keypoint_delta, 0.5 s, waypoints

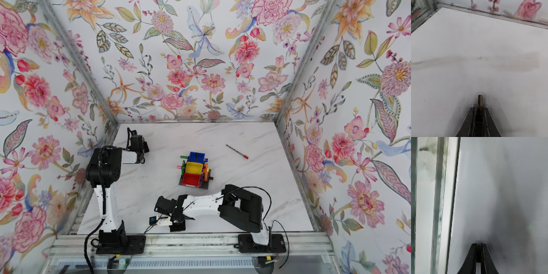R -144 887 202, -25 97 -4, -16 0 99, 7. L -417 888 660, -29 59 75, 93 0 36, 11. Camera 901, 0 77 64, 100 0 0

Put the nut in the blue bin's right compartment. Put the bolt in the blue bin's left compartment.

R501460509507504517509502504 L506466502496506493515504503
